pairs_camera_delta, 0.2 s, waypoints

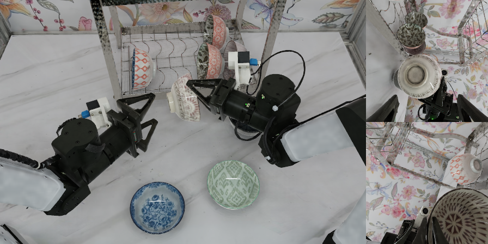R 21 -79 690, -86 -42 28, 17 29 94, 8. L -68 -23 685, 63 -59 50, 0 -65 -76, 78. Camera 708, 0 -58 -81

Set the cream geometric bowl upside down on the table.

R: position x=+4 y=-4 z=-17 rotation rx=+3.4 ry=-2.6 rz=+0.9 grip=-8 | L: position x=+3 y=+3 z=+0 rotation rx=+0.1 ry=+1.2 rz=+0.9 grip=+1
